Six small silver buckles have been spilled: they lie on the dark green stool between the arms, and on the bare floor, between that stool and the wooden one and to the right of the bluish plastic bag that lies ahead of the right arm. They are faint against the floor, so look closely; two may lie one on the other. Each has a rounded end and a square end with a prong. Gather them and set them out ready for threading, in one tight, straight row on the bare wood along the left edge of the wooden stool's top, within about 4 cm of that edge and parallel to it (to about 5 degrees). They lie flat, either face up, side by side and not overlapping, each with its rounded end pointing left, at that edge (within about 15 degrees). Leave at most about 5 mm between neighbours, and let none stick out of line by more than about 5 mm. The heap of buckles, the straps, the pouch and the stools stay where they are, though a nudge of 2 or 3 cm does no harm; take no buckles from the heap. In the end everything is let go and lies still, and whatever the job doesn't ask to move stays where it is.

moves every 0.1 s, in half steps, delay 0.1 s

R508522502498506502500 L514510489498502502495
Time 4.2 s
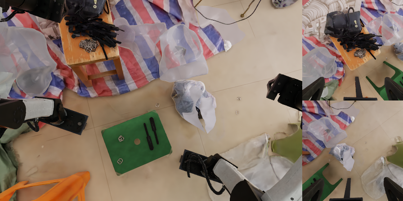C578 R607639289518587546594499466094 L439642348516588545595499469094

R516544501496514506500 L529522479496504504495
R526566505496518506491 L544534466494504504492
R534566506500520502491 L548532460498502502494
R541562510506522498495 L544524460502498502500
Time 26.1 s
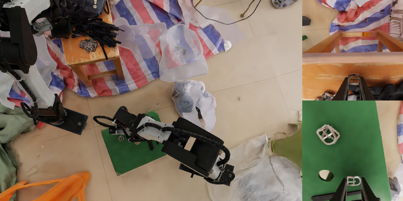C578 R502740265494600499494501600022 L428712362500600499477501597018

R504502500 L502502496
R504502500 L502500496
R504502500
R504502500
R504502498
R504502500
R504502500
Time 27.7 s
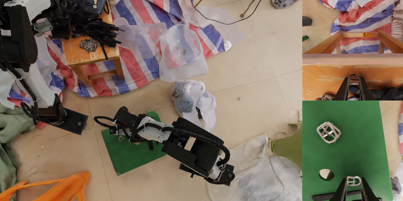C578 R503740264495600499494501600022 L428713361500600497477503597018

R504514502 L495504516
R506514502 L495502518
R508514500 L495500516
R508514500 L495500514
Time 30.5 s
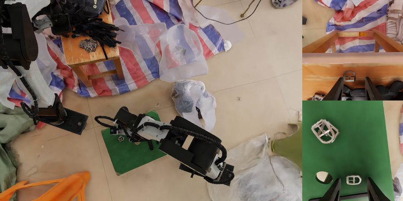C578 R503742265495600498494501600041 L427713366500600501476499597034

R531452513500518504500 L521456469492520500500
R559446519500524504500 L538446450492526500500
R581444520500528504500 L551430444494530500500
R589450518498526504500 L563416441498532500500
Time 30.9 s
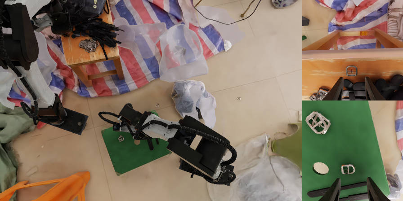C578 R506739267493600500498500600041 L428711365500600499479501598034

R591458514496526504500 L565422433498534500500
R589464512496524504500 L565434427496534500500
R589466512496522506500 L564444423494534500500
R564474501496514504500 L547462432492526500500
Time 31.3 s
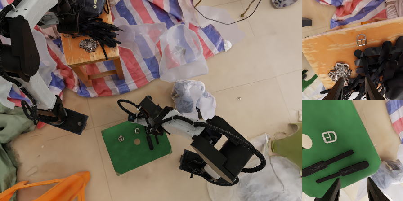C578 R520734272491600502514499599041 L439700361500600503493497600034

R562476501496514506500 L549472428490526502500
R566480503496514506500 L552478423490528502500
R580480506496520508500 L564476419490532502500
R562480505496514508500 L549476430492526502500
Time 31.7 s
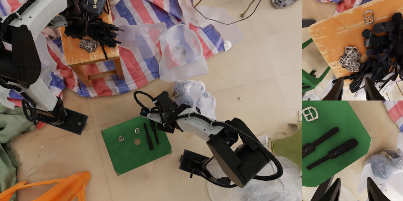C578 R532732275491600503525499597041 L448696355500600502506498600034

R556484503498512508500 L545482432494522502500
R560486503498512510500 L549488430494522502500
R576490504498518510500 L559492425494526502500
R556488505500514510500 L547492434494520502500
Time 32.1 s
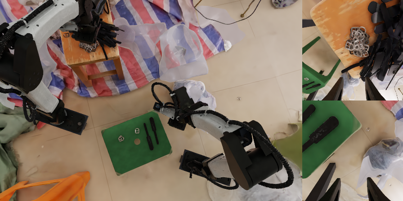C578 R546731279490599505538500593041 L460694348500600501522499598034

R550490508500510510500 L543500438494520502505
R553492510502510510500 L545506438496520502505
R569496515503516512500 L555512433496524502500
R551496510502512510500 L545510444496520502500
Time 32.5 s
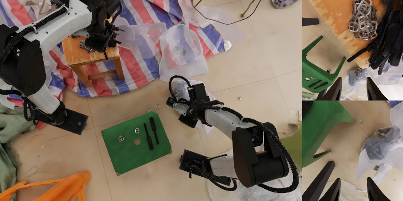C578 R557731282488599506548501588041 L470695341500600500533500594039

R547500512504510510500 L546518454498518500500
R549504516505510512500 L548530458498518500500
R565510521505516512500 L558542455498522502500
R549508518504512510500 L548540460498520502500
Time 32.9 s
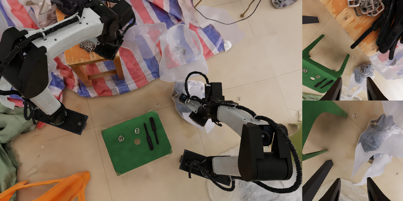C578 R568732284487599507557501582041 L478697335500600500544500590039

R545506526506510510505 L544546462498520502500
R550506540510512510505 L544548464498520502500
R566510547512516509500 L554558461498524502500
R550504542512512507500 L542548464498520502500
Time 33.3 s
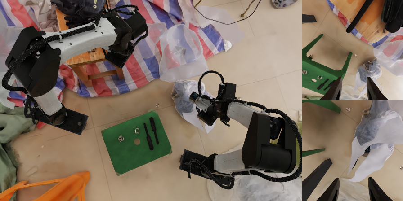C578 R577735284486599507564504577045 L486702331500600500552500585039

R548506542512512507500 L541550468500522500500
R552510542512514509500 L541552470500522500500
R566518545512518509500 L548566466498528502500
R554510538510514508500 L536556466498524502500
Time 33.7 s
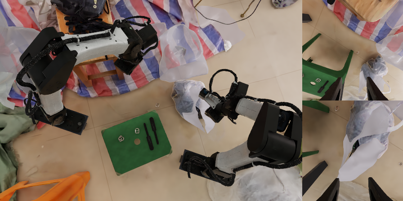C578 R589739289485598511572503569046 L495710326500600500561500579039

R552510542512514507500 L539556470500526500500
R554514542512516507500 L543552474502528498500
R566524543512520507500 L549566470500532500500
R552516536510516506500 L539554472500530500500
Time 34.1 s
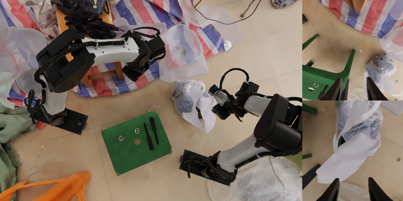C578 R599743293485598514579503562046 L501719322499600499569502572039

R552516538512516505500 L541552480502530498500
R554520542512516507500 L547550486502530494500
R566530543512520507500 L555562481502534496500
R554522536512518505500 L545550480502530496500
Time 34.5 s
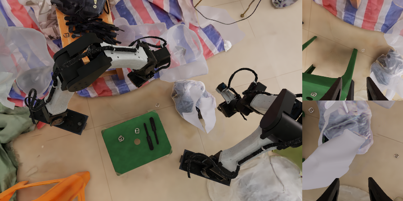C578 R608748296486597517584503554046 L507729319497600499577503564039

R552522536512518505500 L543552478502530496500
R552526538512520507500 L543554480502532496500
R564536543512526507500 L549566480502534496500
R552526532510524508500 L537554480500530498500
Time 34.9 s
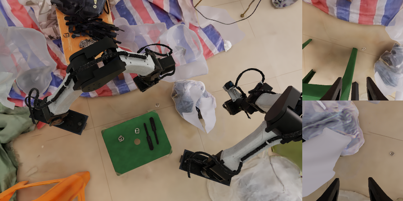C578 R618754300487597521588501547046 L513739317498600499584502555039

R550526532510524508500 L535556480500530498500
R552528538512524507500 L539558484502532496500
R562540541512528507500 L545570480502536496500
R547530530510524508500 L533558478500532498500
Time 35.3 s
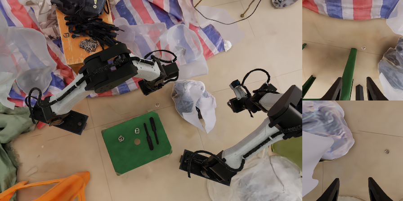C578 R627761304489596524593501537046 L518749315498600499589502545039

R547532530510524508500 L529558479500532498500
R550534534510526508500 L533560482500532498500
R560546539512528505500 L539572482502536496500
R545534530510524506500 L527560479500530498500
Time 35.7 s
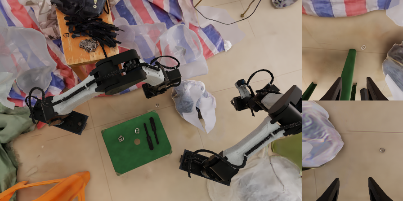C578 R636768307492596527596501527046 L523759313498600499594502534039

R545536528510524508500 L521562475500532500500
R550540532512526507500 L525564479500532500500
R560550537512530505500 L535576480500536498500
R541540524510526508500 L521562481500532498500
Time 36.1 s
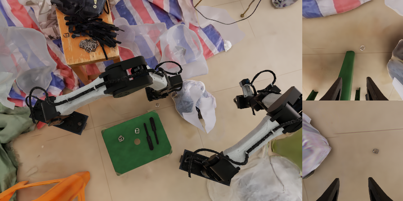C578 R644776311495595530598500517046 L527770312498600499597502523039

R539542524510526508500 L515564477500532500500
R545544530510526506500 L517566479500534500500
R558554535512528503500 L529580481500536498500
R541542524510524506500 L517564479500532500500
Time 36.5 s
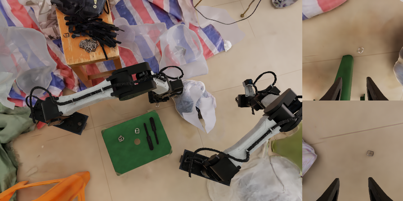C578 R651785314498594533600500507046 L530781310499600500599501511039

R539546518510526506500 L509566478500532502500
R541550522510526506500 L509566478500532502500
R547554528510528504500 L515570481500534500500
R533542518508522506500 L503556480500528502500
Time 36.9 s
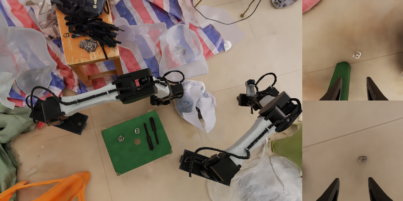C578 R658794317502593536600499496046 L534792309500600500600500500039

R522536509506522508500 L497548480498526504500
R518532507504520508500 L499540482498524504500
R518530507504518506500 L503536484500524502500
R512530503502516508500 L491534480498522506500
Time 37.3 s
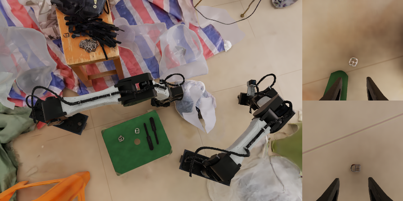C578 R663800320506592539599498489046 L536800309502600501600498492039

R506526498500516508500 L483532477498520508500
R504518496500512508500 L483524479498518508500
R504514494500514508500 L481520479498518510500
R506514498500516506500 L483518481498520508500
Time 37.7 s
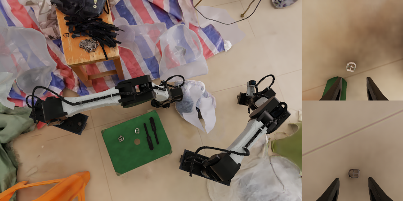C578 R664804320507592539599500485046 L537804309502600501599498486039

R506516498502518506500 L485520483498522508500
R506520496502518504500 L481524481498522510500
R506518496502516504500 L481524481498520510500
R510512500502514502500 L477518479496518510500
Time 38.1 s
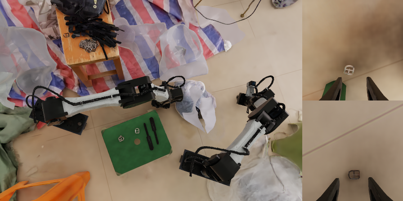C578 R664807320507592539598502480046 L538806309503600501598497481039

R514502505502510500500 L475512479496514510500
R516494507504508498500 L479508481498512510500
R514494505502508498500 L479506481498510508500
R510496504502508500500 L481506481498510508500
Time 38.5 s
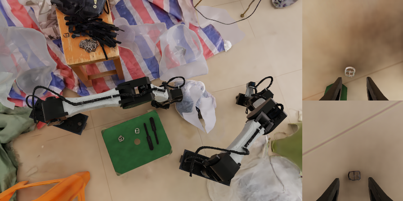C578 R664808320507592539597502478046 L537807308502600501598498479039

R510496504502508500500 L479508481498510508500
R508496504 L479506483498508508500
R508496504 L479506489498506508500
R508496504 L482506495498502506500
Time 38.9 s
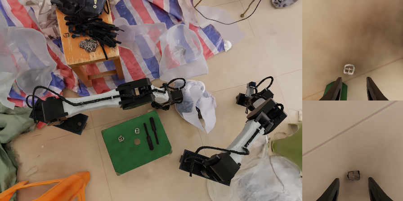C578 R664808320508592538597502475046 L537807307501600500597499475039

R506496504 L486506499
R506498504 L490504500
L494504500
L496502502
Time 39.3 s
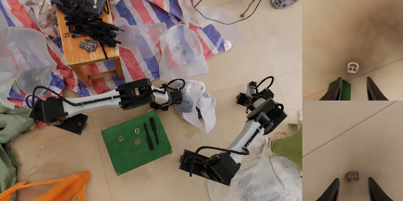C578 R665808320508592539597502474046 L535807306499600500597501474039

hold
R498504496
R496504496
R496502498
R496504498
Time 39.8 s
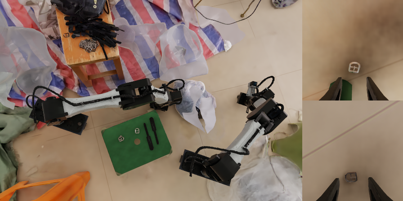C578 R666807321509591539597502474046 L535807306499600500597501474039

R496504496
R496504496
R496502498
R496502498
R496502498
R496502498
R496502498
R492508498500492500500 L504502506
R490512500500484500500 L502506510
R490516500500486500500 L505508516
R494516504500488502500 L507508522
R498504508502492502500 L513500521
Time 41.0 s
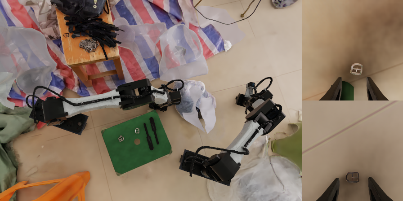C578 R664811319508592539597501477046 L534809306498600499597502474039

R500498510502494502500 L511500518
R498496508500494504500 L511504512
R498498508502494504500 L508506510
R496498506500494504500 L502508508
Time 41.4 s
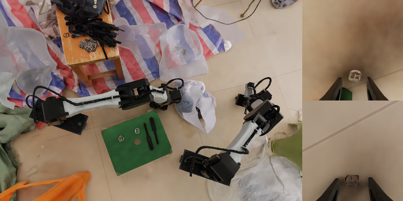C578 R665812320509591539598500478046 L535811307499600500597501475039

R490500502500496506500 L502504508
R492498502500496506500 L504498508
R492498502500496506500 L504498508
R490498502500496506500 L502498508
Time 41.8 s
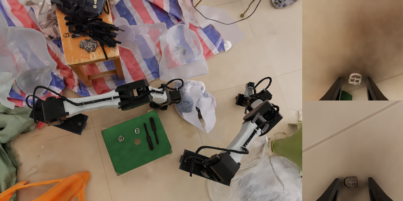C578 R665812320509591540598499479046 L535812307499600500597501475039

R492498502500496506500 L502498508
R490498500500496506500 L504498508
R492498502500496504500 L502498506
R494498502 L502498506
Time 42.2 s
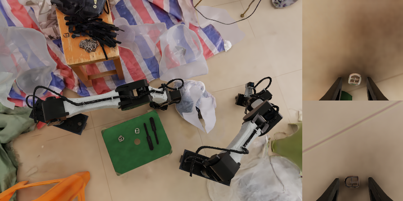C578 R665812320508592539598500479046 L535812307499600500597501474039

hold
hold
hold
hold
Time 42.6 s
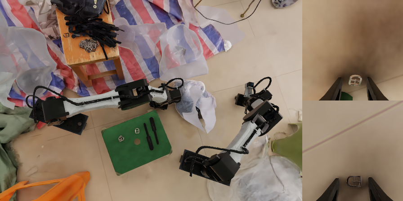C578 R664812320506592539598502480046 L535812308499600499597501474039

hold
R502500502 L502500500
L502502500
R502500500500500500460 L502502500500500500461
R500502498500500500460 L500502500500500500461
R498504498500500500475 L496502498500500502481
R498504498500500500480 L492504496500500502481
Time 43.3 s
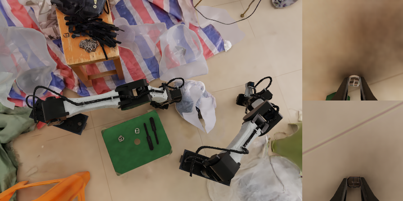C578 R665811321507591540598502481021 L536812309500600500597500474019

R498504498500500500480 L492504498500500502481
R498504498500500500480 L496502498
R498504498 L496502498
R498504498 L496502498
L496502498
R498504498
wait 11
R504494502 L504494502
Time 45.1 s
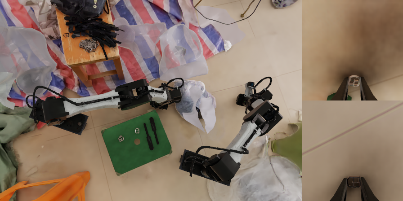C578 R664811321506591540598502481021 L535812308499600499597501474019

R508486506 L508486504
R510472508 L512470503
R513458511 L516456505
R501436512 L512438505500490502490
R491416512 L518422507500480498490
R477378519 L527390511502472494490
R480340541508502492490 L545362518505466486490
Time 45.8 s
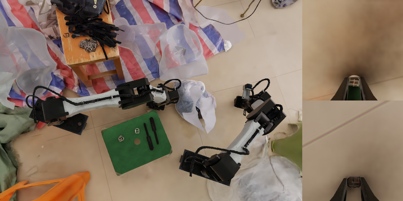C578 R657811315501593536598507481021 L527810306490599497597509477019

R513346563513502483490 L567378525507472480490
R552370582519504477500 L584410530509480474490
R539366572517506477500 L567408529509474476490
R490356543509508486500 L529390523507464484490
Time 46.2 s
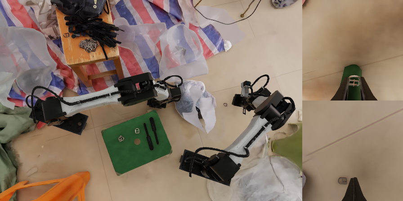C578 R651799317500593536598507483000 L528798306492600497599508487019

R500500500500500500500 L500500500500500500490
R500500500500500500500 L500500500500500500490
R512510499 L506512502
R491488478494502504500 L480502493
